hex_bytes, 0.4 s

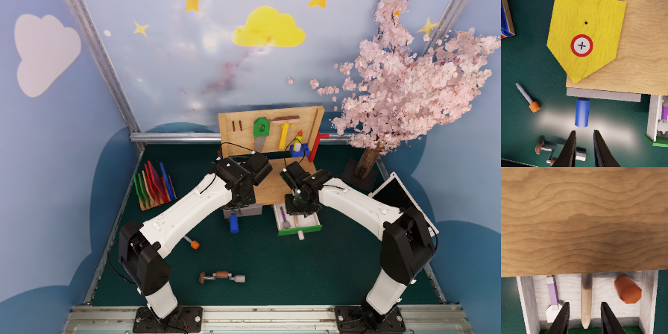R 171 772 441, -2 97 26, 100 0 6, 32. L -43 669 414, -11 92 38, 98 3 21, 18. Camera 897, 1 77 63, 100 -1 0

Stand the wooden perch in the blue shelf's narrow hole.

80D80280880A809803A9B800800800800800800CF3
